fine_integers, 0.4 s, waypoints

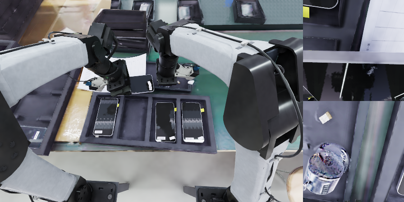R 396 -23 80, 16 3 -99, -98 -9 -16, 7. L 371 121 96, 22 -33 -92, 96 22 15, 76. Camera 50 2 551, 48 4 -88, 4 -100 -3
39625,-2274,7951,-22170,20298,-1524,711,37070,12052,9573,17476,21147,-1670,7610

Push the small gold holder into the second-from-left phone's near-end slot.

39081,-1336,8249,-22233,20017,-1173,0,37424,11993,9828,17329,21089,-1570,5968
